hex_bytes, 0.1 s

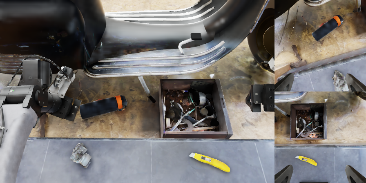R 345 507 285, 1 90 44, 100 0 -3, 92. L -255 614 338, 3 90 44, 94 13 -33, 92. Camera 807, -1 85 53, 100 2 0

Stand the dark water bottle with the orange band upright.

80080080080080080000081C81287880B81B879000
